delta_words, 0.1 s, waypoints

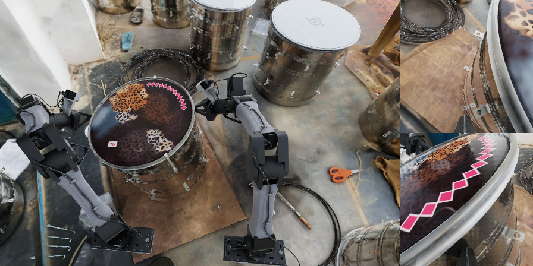R 1 741 580, -88 42 22, 36 30 88, 0. L -440 803 575, 57 58 58, 81 -28 -52, 0. Camera 1221, 2 85 53, 100 -3 0

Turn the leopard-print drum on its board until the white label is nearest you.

R left 43 down 1 near 2 tipnear 1 ccw 6 tipleft 4 L left 10 down 7 away 24 tipaway 1 tipleft 1
